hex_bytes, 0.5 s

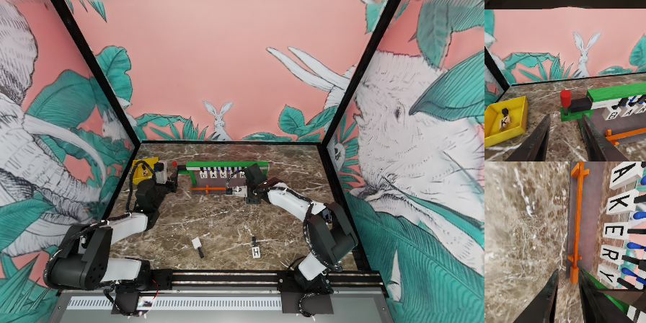R 31 781 451, -28 86 43, -3 -46 89, 30. L -304 711 513, 14 17 98, 99 0 -15, 46. Camera 897, 1 78 63, 100 -1 0

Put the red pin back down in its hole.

800800800800800800ACA8167F674981282E8107E9
